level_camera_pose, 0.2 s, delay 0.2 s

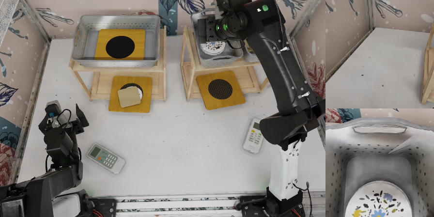R 163 533 524, -7 79 61, 99 0 11, 89. L -346 699 327, -35 21 91, 94 4 35, 93. Camera 808, 0 90 44, 100 0 0
R541633381493579561599500511089 L413675332465521591594504535093

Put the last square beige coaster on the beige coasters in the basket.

R538618368492563577600500510088 L414675332465520591594504535093
